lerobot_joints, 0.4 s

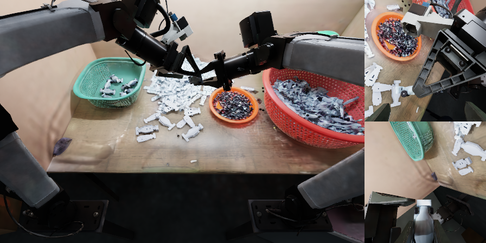R joints 20 90 69 -28 -54 75, 317 -55 221, 10 89 -44, -50 -34 -80, 24. L joints -34 102 95 -47 40 -8, 309 -27 246, 2 -79 -62, -65 -48 59, 86. Camera -84 -11 549, 60 0 -80, 0 -100 0
{"right_j1.pos": 19.6, "right_j2.pos": 89.8, "right_j3.pos": 68.8, "right_j4.pos": -27.6, "right_j5.pos": -53.8, "right_j6.pos": 74.9, "right_grip.pos": 26, "left_j1.pos": -33.9, "left_j2.pos": 102.1, "left_j3.pos": 95.3, "left_j4.pos": -47.0, "left_j5.pos": 39.8, "left_j6.pos": -7.7, "left_grip.pos": 93}

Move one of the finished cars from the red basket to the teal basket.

{"right_j1.pos": 19.2, "right_j2.pos": 89.5, "right_j3.pos": 68.4, "right_j4.pos": -27.6, "right_j5.pos": -52.3, "right_j6.pos": 75.3, "right_grip.pos": 19, "left_j1.pos": -33.1, "left_j2.pos": 103.6, "left_j3.pos": 96.4, "left_j4.pos": -47.4, "left_j5.pos": 40.8, "left_j6.pos": -6.8, "left_grip.pos": 93}
